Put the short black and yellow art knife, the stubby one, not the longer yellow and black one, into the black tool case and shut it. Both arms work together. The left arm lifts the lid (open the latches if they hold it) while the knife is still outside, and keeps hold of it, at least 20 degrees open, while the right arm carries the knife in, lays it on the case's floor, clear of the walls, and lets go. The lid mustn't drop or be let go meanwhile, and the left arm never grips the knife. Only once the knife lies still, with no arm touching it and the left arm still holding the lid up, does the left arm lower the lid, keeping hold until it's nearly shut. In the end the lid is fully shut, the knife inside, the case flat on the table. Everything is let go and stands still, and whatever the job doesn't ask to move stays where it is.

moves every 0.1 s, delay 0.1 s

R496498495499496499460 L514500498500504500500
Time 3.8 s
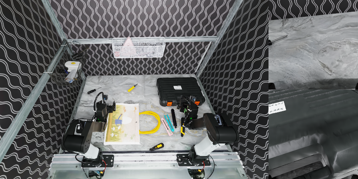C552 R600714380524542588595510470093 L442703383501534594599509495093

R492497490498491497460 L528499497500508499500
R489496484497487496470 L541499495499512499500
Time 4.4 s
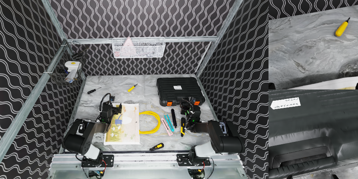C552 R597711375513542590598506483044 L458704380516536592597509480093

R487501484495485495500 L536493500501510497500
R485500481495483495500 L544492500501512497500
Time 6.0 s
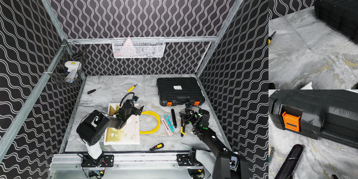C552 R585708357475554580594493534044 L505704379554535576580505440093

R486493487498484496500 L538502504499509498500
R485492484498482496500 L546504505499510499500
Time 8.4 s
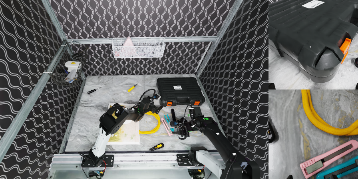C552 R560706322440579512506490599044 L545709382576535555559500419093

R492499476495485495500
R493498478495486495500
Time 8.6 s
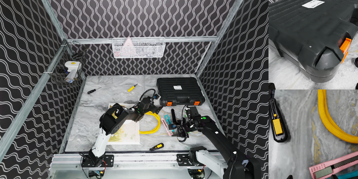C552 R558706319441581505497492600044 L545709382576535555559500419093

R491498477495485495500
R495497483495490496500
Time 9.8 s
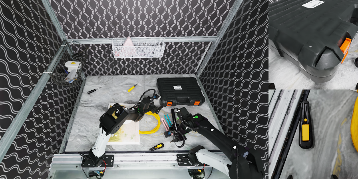C552 R552707310450585486470498595044 L545709382576535555559500419093

R501496493497499499500
R501496493497499499500
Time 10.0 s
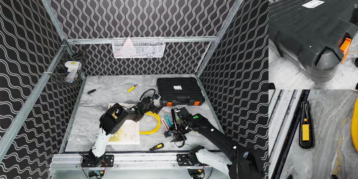C552 R552707310450585486470498595044 L545709382576535555559500419093

R501497495
R501498496
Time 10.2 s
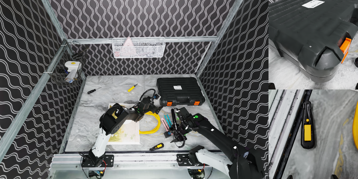C552 R552707309450585485470499595044 L545709382576535555559500419093

R501499497
hold
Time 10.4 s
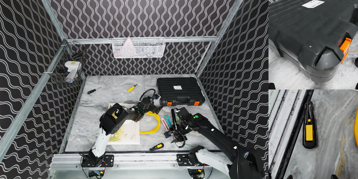C552 R553706308451585484470500595044 L545709382576535555559500419093

hold
hold
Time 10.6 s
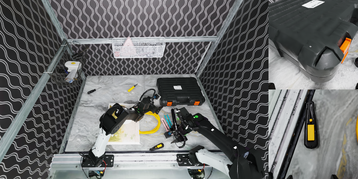C552 R553706308451585483469501595044 L545709382576535555559500419093

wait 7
R493507499499500500500 L506506503500501500500
R486515496497499499500 L513513506500502500500
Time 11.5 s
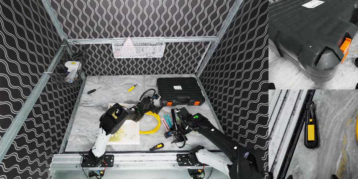C552 R553706308451585483469501595044 L545709382576535555559500419093

R478526492494500498500 L519516510500503500500
R477534490491502497500 L520514510500503500500
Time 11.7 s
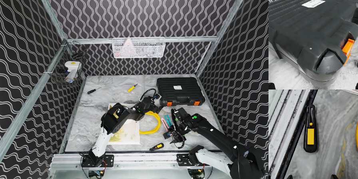C552 R550707307451585482465500594044 L547711384576535555559500419093

R481533492491504497500 L517508508
R484528497494505498500 L515501506
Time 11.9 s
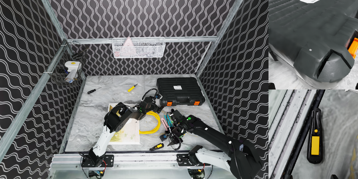C552 R547712304454585476463506593044 L550714387576535554558500419093

R487525499496505499500 L513500504
R489523497496504499500 L511501504
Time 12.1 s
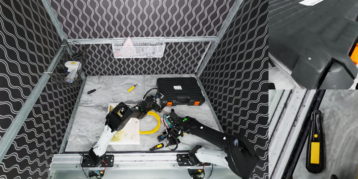C552 R544716304454585475464509593044 L552714388577534554558500418093

R492521497496504499500 L509503503
R495516497497503499500 L506505501
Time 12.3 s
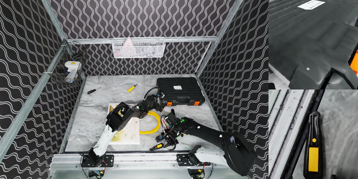C552 R542719304455585474465510593044 L554713389577533554557500418093

R497514497498503500500 L503505499
R499514496498503499500 L502504497
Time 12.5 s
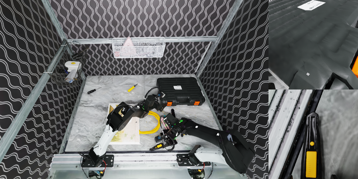C552 R541720304454585474465510593044 L555713390577534554557500418093

R501516495497502499500 L501503498
R502517494497502499500 L501503498
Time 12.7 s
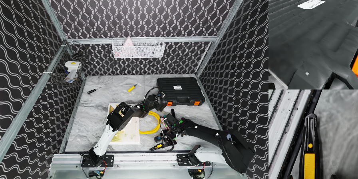C552 R541721304454585474466510593044 L555714390577534554557500418093

R502517494497502499500 L501503498
R502514495498502499500 L501502498
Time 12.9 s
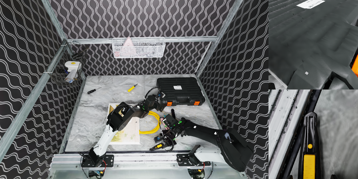C552 R541723304454585474466510593044 L555714390577534554557500418093

R502510495498502499500 L501502499
R502508495498502499500
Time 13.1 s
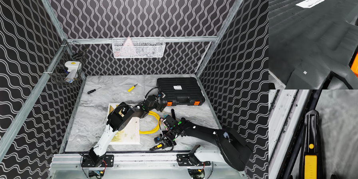C552 R541724303454585474466510594044 L555714389577535553557500418093

R503508495497502499500
R503508495497502498500
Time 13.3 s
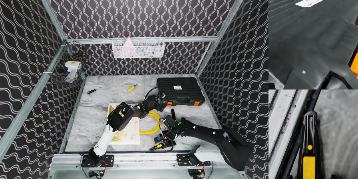C552 R540724303454585474466510594044 L555715389577535553557500418093

R504507494497501498500
R503506495497501498500
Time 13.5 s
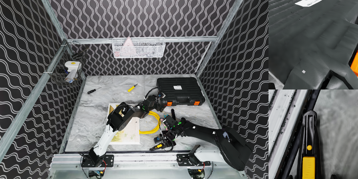C552 R540725303453585475467510594044 L555715389577535553557500418093

R504506495497501498500
R504505495498501498500
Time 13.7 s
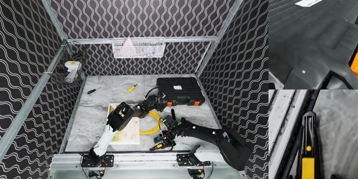C552 R540725303453584475467510594044 L555715389577535553557500418093

R505505496498500498500
R506505496498500497500
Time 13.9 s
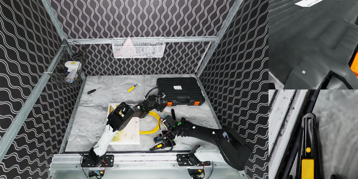C552 R540725303452584474467510594044 L555715389577535553557500418093

R506505496498500497500
R506505496498500497500
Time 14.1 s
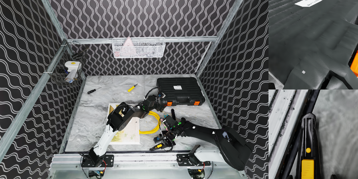C552 R540725303452584474467510594044 L555715389577535553557500418093

R506505496498500497500
R506505496498500497500 L500499499500500500465
R506505496498500497500 L500498498500500500465
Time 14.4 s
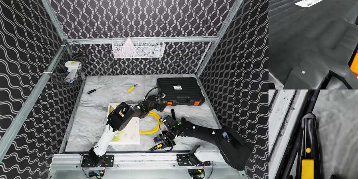C552 R540725303452584474467510594044 L555715389577535553557500418087

R506505496498500497500 L499498499500500500478
R506505496498500497500 L500498498500501500478
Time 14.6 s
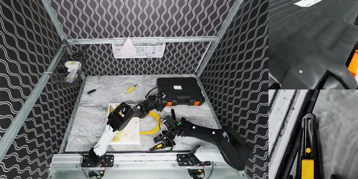C552 R539725303452584474467510594044 L555715389577535553557500418080

R506505496498500497500 L499498499500500500478
R506505496498500497500 L500498498
R506505496498500497500 L500498498
R506505496498500497500 L499498499
R506505496498500497500 L499498499
R506505496498500497500 L499498499
R506505496498500497500 L499498499
R506505496498500497500 L499498499
R506505496498500497500 L499498499
R506505496498500497500 L499498499
R506505496498500497500 L499498499
R507503495498502497471 L501486502500501499490
R507501495498504497471 L502474505500501497490
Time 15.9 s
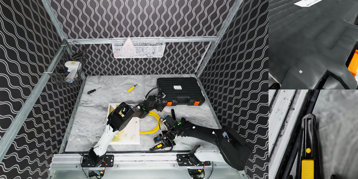C552 R539725303452584474467510594037 L555715389577535553557500418080

R507501495498503497484 L503459505496501496490
R507501496499502496486 L506445505493502495490
